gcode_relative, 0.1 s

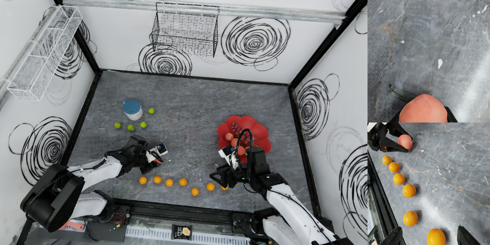R 175 -128 98, 15 77 -61, 62 -56 -55, 57. L 224 138 20, 28 -50 -82, -87 -50 1, 40. Camera -38 4 896, 48 3 -88, 9 -100 2

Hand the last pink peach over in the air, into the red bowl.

T1 G91 G1 X8.8 Y5.2 Z5.0 A4.3 B6.1 C-2.3 S59.4
T2 G91 G1 X-0.3 Y-4.2 Z18.3 A-3.3 B-1.0 C-2.5 S22.1
